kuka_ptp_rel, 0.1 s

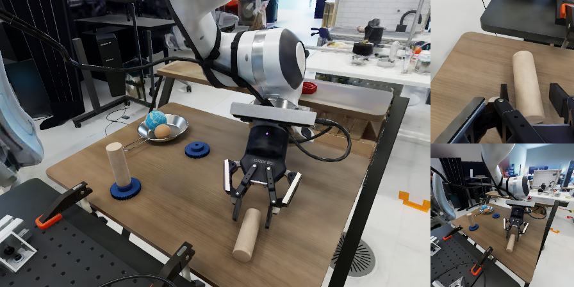R joints -18 65 15 -74 -32 82 -11, 477 -158 28, -78 -25 -57, -31 95 1, 49. Camera 185 -321 401, 65 53 -55, 61 -79 -4

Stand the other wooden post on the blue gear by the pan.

GRIP(50.2)
